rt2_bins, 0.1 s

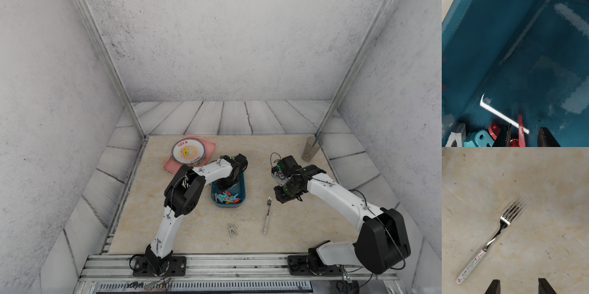R 243 -203 120, 18 8 -98, 34 -94 -1, 32. L 345 42 30, 18 11 -98, 57 -82 2, 21. Camera -139 59 879, 67 0 -74, 0 -100 -1

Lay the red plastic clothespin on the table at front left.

0 128 128 128 128 128 128 167 128 128 129 128 128 128 200
